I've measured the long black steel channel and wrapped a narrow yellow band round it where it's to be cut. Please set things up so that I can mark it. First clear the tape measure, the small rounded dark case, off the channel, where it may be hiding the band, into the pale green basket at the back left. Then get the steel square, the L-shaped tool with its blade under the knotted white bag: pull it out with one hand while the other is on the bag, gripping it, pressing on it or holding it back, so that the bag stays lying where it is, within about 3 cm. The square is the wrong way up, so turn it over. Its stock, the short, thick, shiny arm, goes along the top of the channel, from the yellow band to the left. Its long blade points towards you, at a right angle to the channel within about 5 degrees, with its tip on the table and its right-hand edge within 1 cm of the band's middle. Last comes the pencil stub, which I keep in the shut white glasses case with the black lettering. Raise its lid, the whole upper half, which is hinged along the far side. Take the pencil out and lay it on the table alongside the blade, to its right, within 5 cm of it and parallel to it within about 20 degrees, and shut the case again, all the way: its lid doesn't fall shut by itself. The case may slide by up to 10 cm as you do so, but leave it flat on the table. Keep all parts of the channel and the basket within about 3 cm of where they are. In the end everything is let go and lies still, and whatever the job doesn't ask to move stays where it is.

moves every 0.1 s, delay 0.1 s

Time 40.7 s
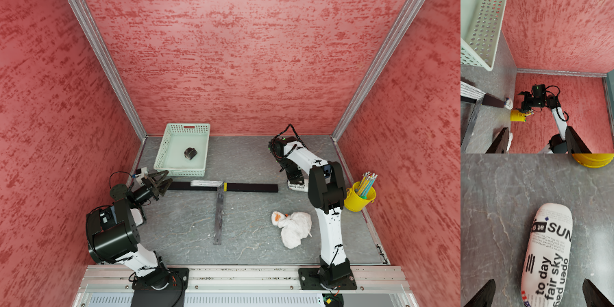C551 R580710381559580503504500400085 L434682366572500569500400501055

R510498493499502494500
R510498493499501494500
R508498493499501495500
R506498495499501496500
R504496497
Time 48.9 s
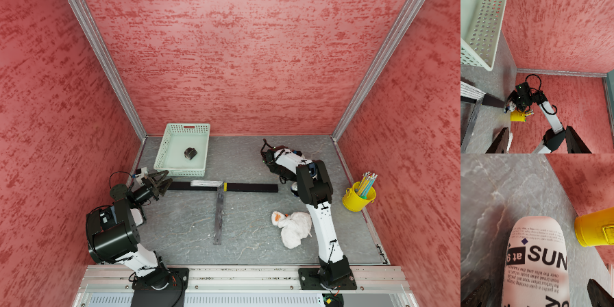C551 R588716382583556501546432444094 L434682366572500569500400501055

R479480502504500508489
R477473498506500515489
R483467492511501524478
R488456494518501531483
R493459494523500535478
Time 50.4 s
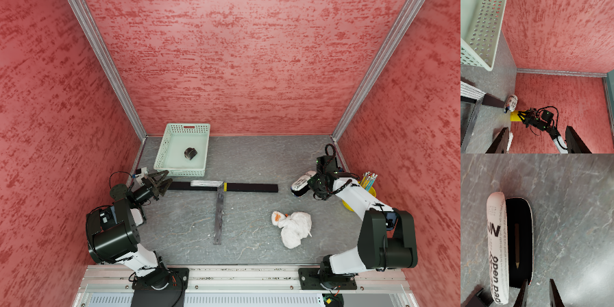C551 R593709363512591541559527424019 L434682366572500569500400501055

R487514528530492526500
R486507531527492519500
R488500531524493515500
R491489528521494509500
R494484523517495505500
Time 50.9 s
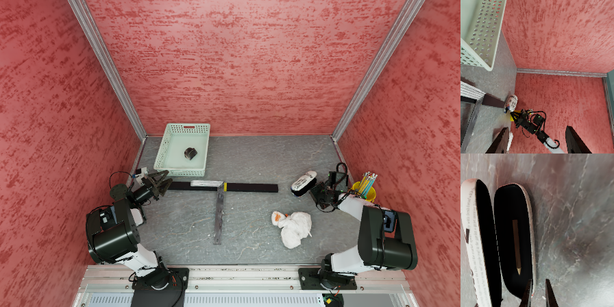C551 R592720365488582556549554432014 L434682366572500569500400501055

R496484518514496503500
R498487513511497502500
R498489511509498502500
R499490509508498501500
R499492507507498501500
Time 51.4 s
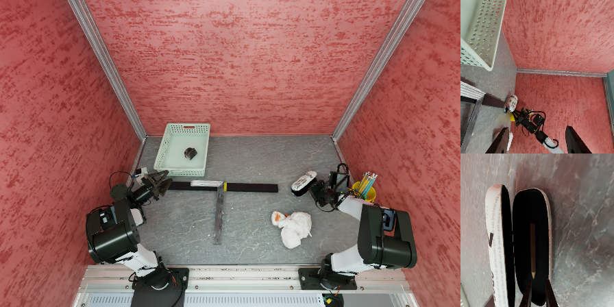C551 R590718369485577562549561437014 L434682366572500569500400501055

R500493506506498500500
R500494504504499500500
R500495503
R500497502
R500498501
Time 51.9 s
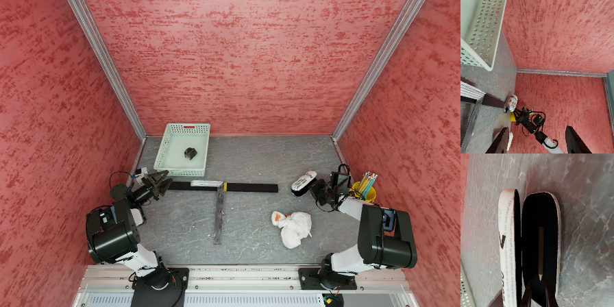C551 R590717370483573566548565441014 L434682366572500569500400501055

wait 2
R499505503
R497511506500502499500
R495518509
R495525509499503500500
R495522507
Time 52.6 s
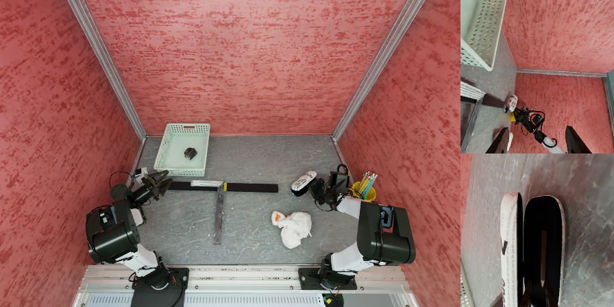C551 R590719372483572567549565442014 L434682366572500569500400501055

R497515506
R497505507500503500508
R495501507500502500508
R494499507499502500520
R494497509499502500515
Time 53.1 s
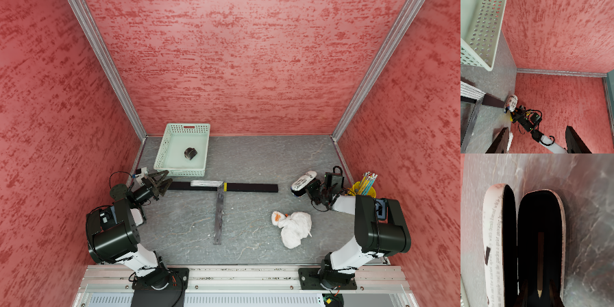C551 R588722374484572567548565442025 L434682366572500569500400501055

R495495510499502500523
R495495510498502500515
R495495509498502500523
R495496508497503500515
R496499505497503500513
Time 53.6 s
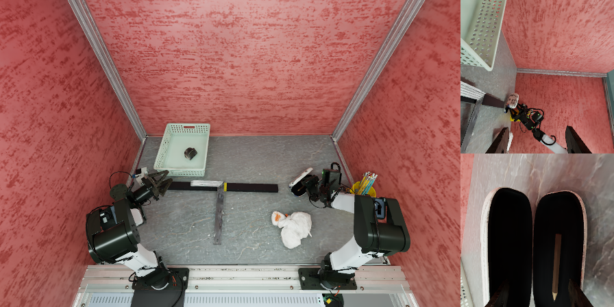C551 R586719377484571569549566443062 L434682366572500569500400501055

R498501503497503500505
R499502501497502500500
R500503501497502500500
R500503501497502500500
R500503501497502500500
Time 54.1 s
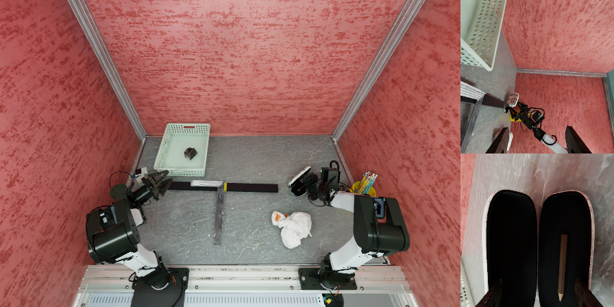C551 R585718378484571568548566442070 L434682366572500569500400501055

R501504499492501497490
R502504498487500494490
R504504495478499489477
R506507490471499484482
R508512483465498482474
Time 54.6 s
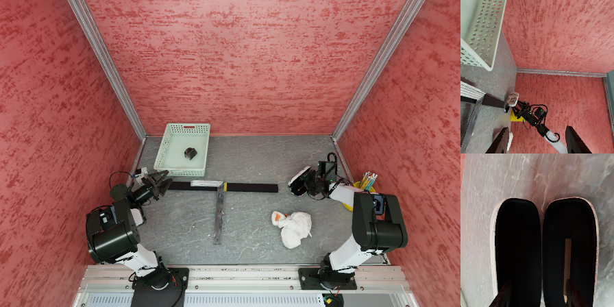C551 R585716381490579560551556435048 L434682366572500569500400501055

R510516475461498481483
R511518471466499483485
R511516470471499486493
R509513471480499491500
R507509478487499494500
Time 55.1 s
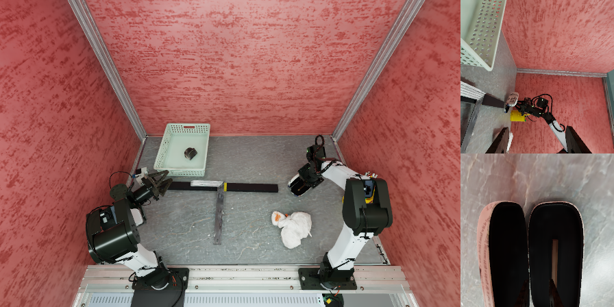C551 R587718380505595531559522422020 L434682366572500569500400501055

R505506485492499497500
R503504491495498498500
R502504494496498498500
R502503495497498498500
R502503496
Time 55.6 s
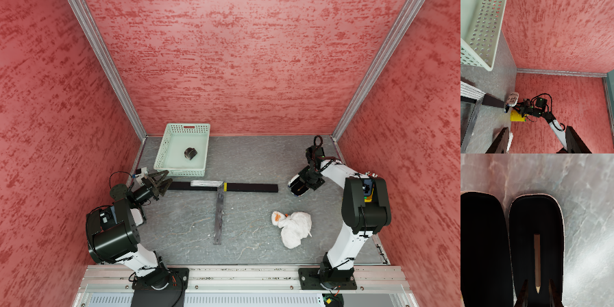C551 R588719376508597524559514421020 L434682366572500569500400501055

R501502498
R500502499
hold
hold
hold
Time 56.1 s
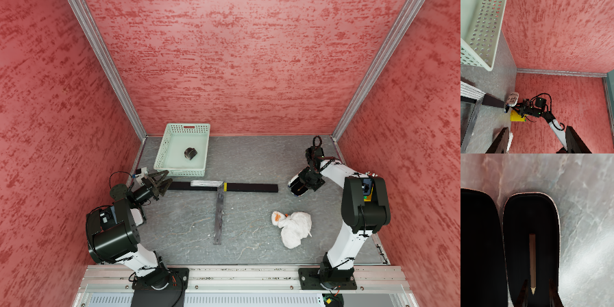C551 R588720375509597522561512421020 L434682366572500569500400501055

hold
R497506503
R495512505
R494518507
R495521508
R497516507
R499511505502502501500
R500506502502502501500
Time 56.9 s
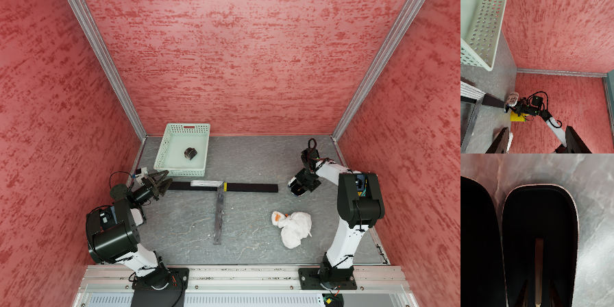C551 R586726377509597521562511422020 L434682366572500569500400501055

R500505500
R500505498
R500505497
R501505496
R500504497
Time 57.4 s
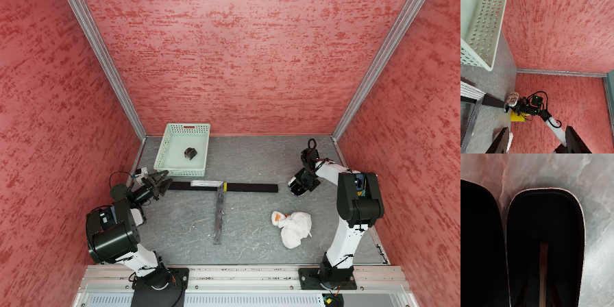C551 R586726378509597522562512422020 L434682366572500569500400501055

R500503498
R500501498
R500501499
R500501498
R500501499
R500501498
hold
R500501498
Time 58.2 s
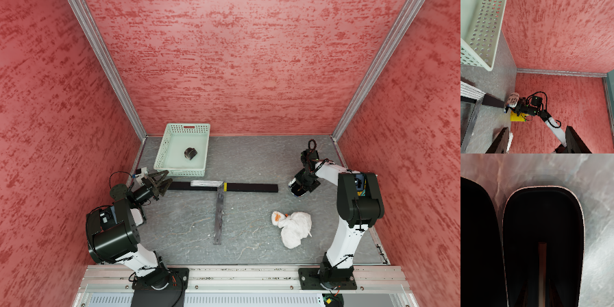C551 R586727378509597523561513422020 L434682366572500569500400501055

hold
hold
hold
R500501499499500500480
R500501499499500500480
R499501501500500501494
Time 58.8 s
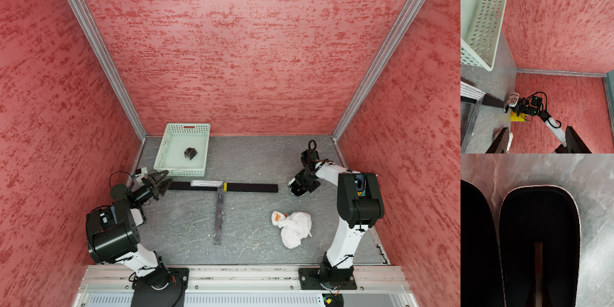C551 R587727377509597522560512421006 L434682366572500569500400501055

R499501500500500501495
R499500501500500501495
R499501501500499501495
R499500501
R499500500
R499500501
hold
R500491498
R502481496
R502463489499498500495
R501444483499496500495
R492429475501490498495
R483421471503485497495
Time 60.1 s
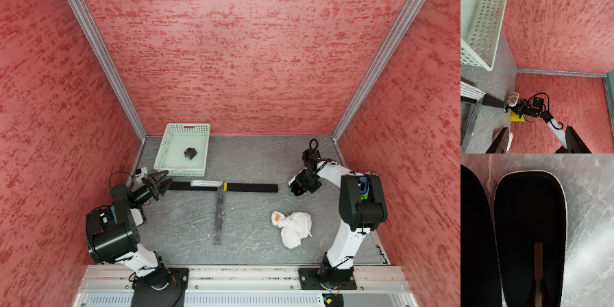C551 R586721373506598519562511422006 L434682366572500569500400501055

R461440468501481496495
R441462469499478495495
R427483473498477494495
R427491476498479494495
R430492480500482494495
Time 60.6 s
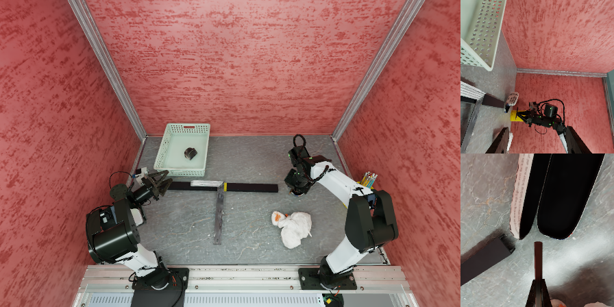C551 R563706363502598521582511443006 L434682366572500569500400501055

R431493485501484494495
R429494488502484494495
R428494488503484494495
R429496487503484494495
R430498488503484494495
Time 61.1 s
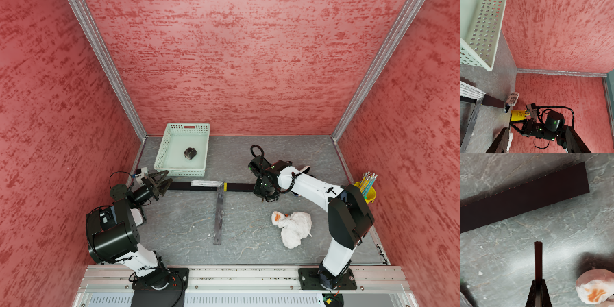C551 R530708354499598518595507470006 L434682366572500569500400501055

R432506488503485494495
R433513489503486495495
R443521490503488495495
R451525493503490496495
R473520500504495497495
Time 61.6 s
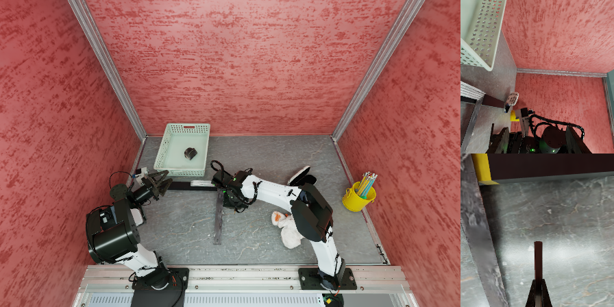C551 R500717347499599516600502493006 L434682366572500569500400501055

R487514506505498498495
R496501509506500500495
R498495509506501500495
R502495509505501499495
R504495507504501498495
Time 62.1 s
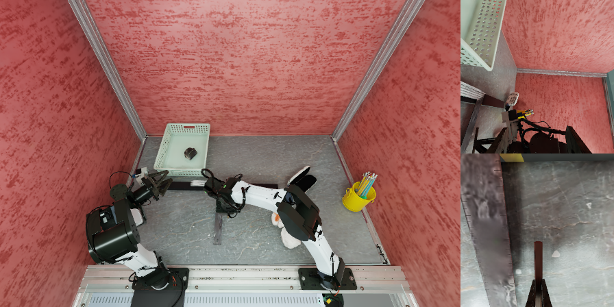C551 R494723346498599516600502497006 L434682366572500569500400501055

R504495507504501498495
R504495506504501498495
R504495505504501498495
R503495504503500498495
R502496502
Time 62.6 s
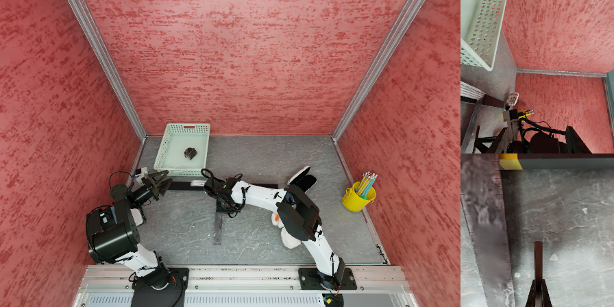C551 R494723347500598519600501497006 L434682366572500569500400501055

R501496501
R500496500
R500497500
R499497500
R498497500
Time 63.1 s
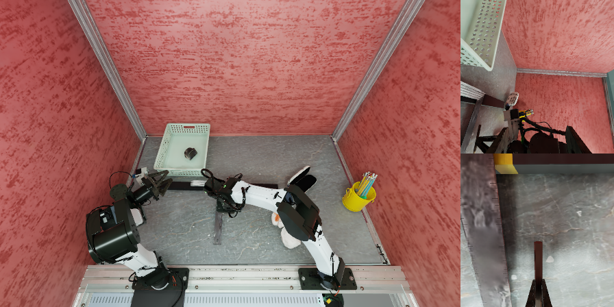C551 R495723347501598520600499497006 L434682366572500569500400501055

R498497500
R498497501
R498497501
R498497501
R498498500
R499498500
R499498500
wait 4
R500502499
R499506500
R499511500
R500516500
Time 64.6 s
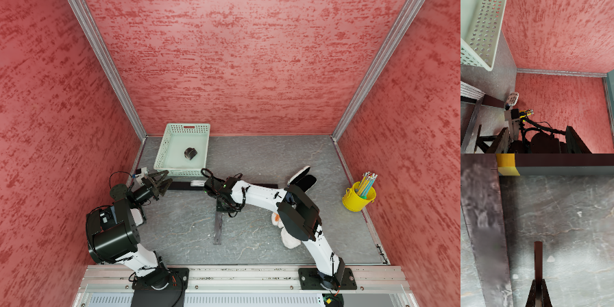C551 R495723347501598520600500497006 L434682366572500569500400501055

R500518499
R502519498
R503517498
R503516498
R504515497
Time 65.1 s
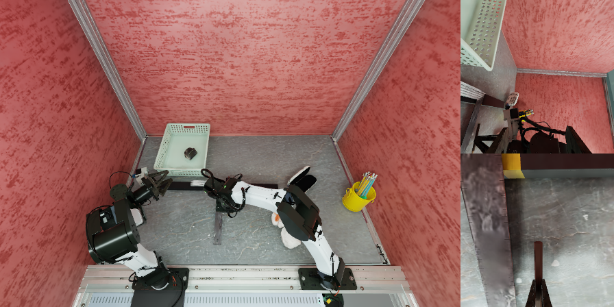C551 R494724348499598522600502497006 L434682366572500569500400501055

R504515497
R504515497498500498515
R504515497498500498515
R504514496498500498512
R502511497
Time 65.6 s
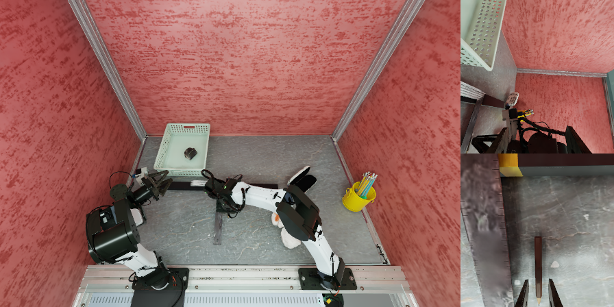C551 R494725348499598521600502497019 L434682366572500569500400501055

R501509498
R501506499
R500502499
hold
hold
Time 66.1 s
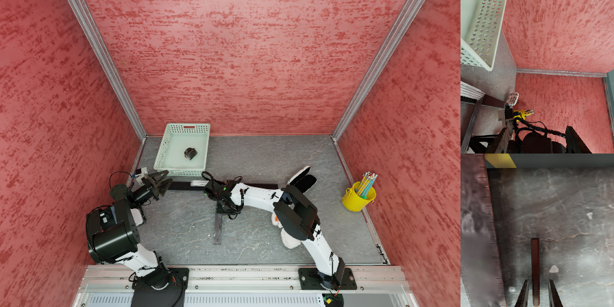C551 R495727347501598520600500497020 L434682366572500569500400501055

hold
R502483500
R504467500
R518448509502505499500
R530429519506510499500
R547425532510516499500
R560427541514521497500
R571449547516525495495
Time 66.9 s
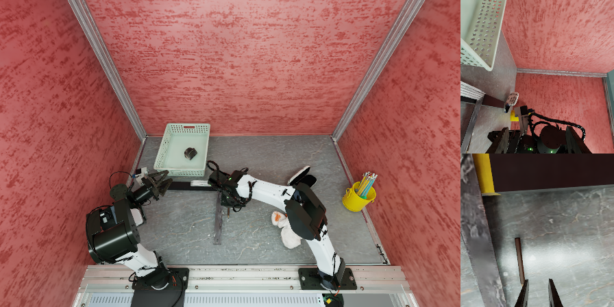C551 R503714352504598522599498488020 L434682366572500569500400501055

R575468549516527492495
R578483549517529491492
R578489551518530491495
R577488552520530492495
R574484556522529492500
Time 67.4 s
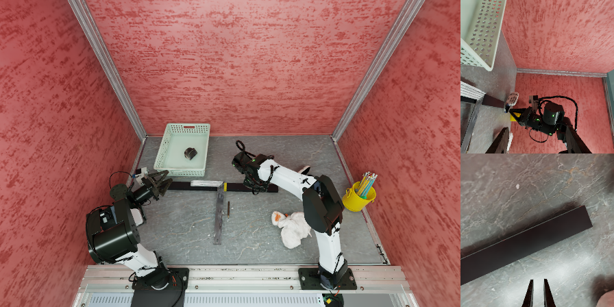C551 R532709370524592530588492454009 L434682366572500569500400501055

R573486556522529492500
R572490555521529491500
R564502551516522492494
R556511548513514494494
R546516543510507496500
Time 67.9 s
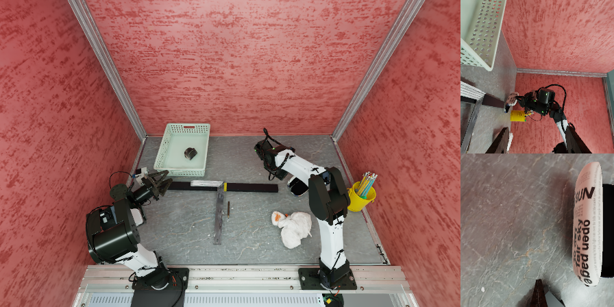C551 R560710389543584534566497425000 L434682366572500569500400501055

R540518541508502497500
R530516532505500497500
R522514524503499496500
R512505516503498497500
R505498511503498498500
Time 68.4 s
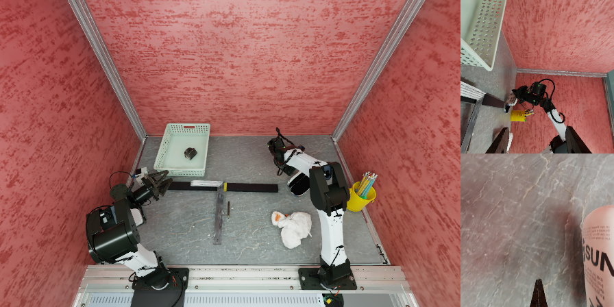C551 R574719400546581536562500421000 L434682366572500569500400501055

R503493508503499498500
R503494506502499498500
R504494505
R504494505
R504494504
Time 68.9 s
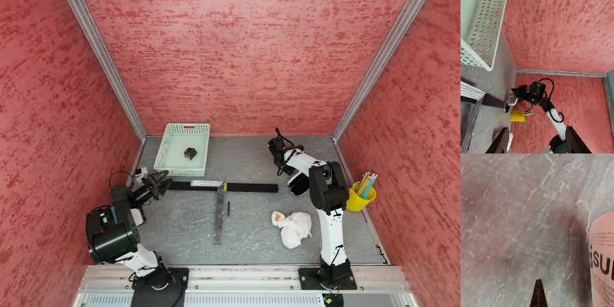C551 R574719401545581537564500423000 L434682366572500569500400501055

R504495503
R503495503
R502496502
R500496502
R500497502
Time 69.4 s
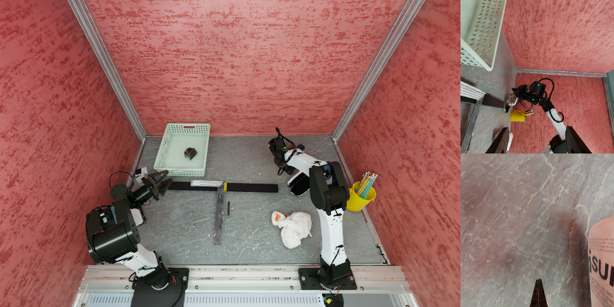C551 R575719402546580538564500423000 L434682366572500569500400501055

R499497501
R499498501
hold
hold
hold
hold
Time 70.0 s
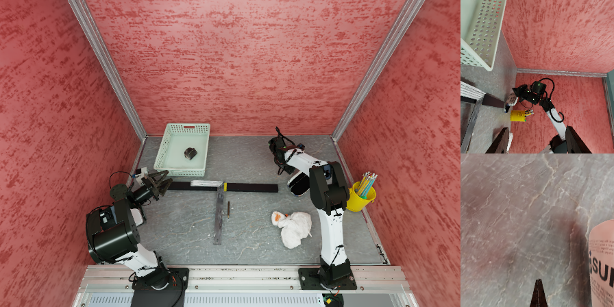C551 R575718402547580539563500423000 L434682366572500569500400501055

hold
R504498494
R509496489
R516493481
R522486475501501500500
R523478475
R521474476503500501500
R521479475
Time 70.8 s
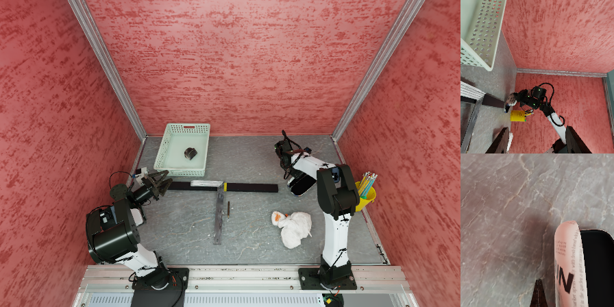C551 R582716394548580537562499422000 L434682366572500569500400501055

R521487472
R520499469
R518507468
R513515470
R508519474
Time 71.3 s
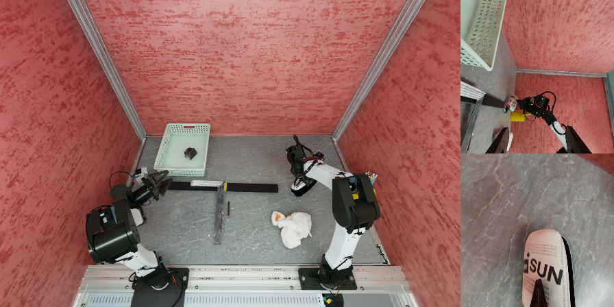C551 R590712383549578537561499421000 L434682366572500569500400501055

R501520484501498502500
R497520491501498503500
R495515497502498503500
R494513499502498503500
R494511498501498503500
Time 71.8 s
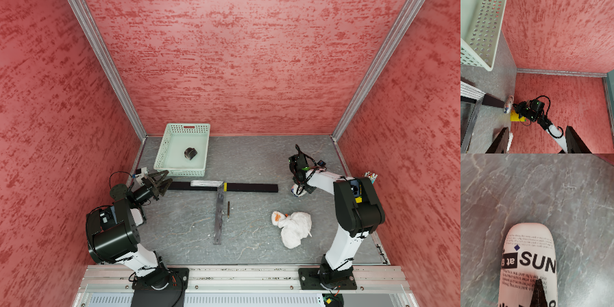C551 R592718378550578538561499421000 L434682366572500569500400501055

R495510497499498502500
R495510496498498502500
R496510495498498502500
R496510495498498502500
R496510494498498502500
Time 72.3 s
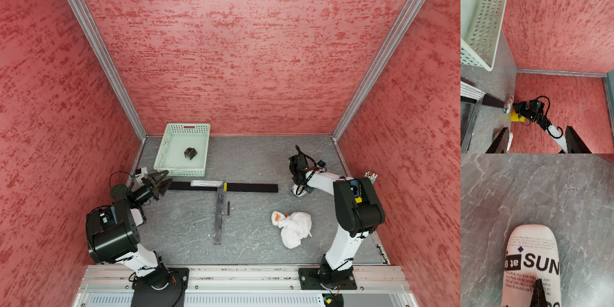C551 R592719379549578539561501421000 L434682366572500569500400501055

R497509494497498502500
R497508495497499502500
R497508495497499502500
R497508495497499502500
R498508495497499502500
R498507495497499502500
R498507495497499501500
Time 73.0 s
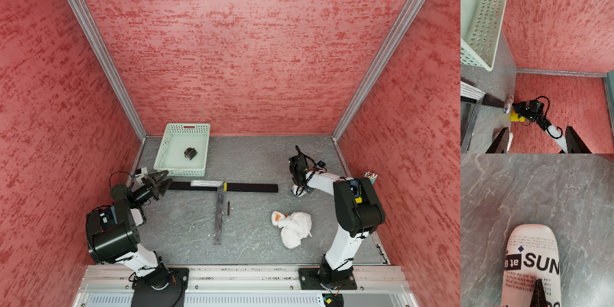C551 R592719379549577540562501421000 L434682366572500569500400501055

R498507495497499501500
R498507495497499501500
R498507495497499501500
R498507495497499501500
R498507495497499501500
R498507495497499501500
R498507495497499501500
R496489493497499501500
R494470492497500502500
R476448486497492501540
R459426485499486501540
R457427489502485500540
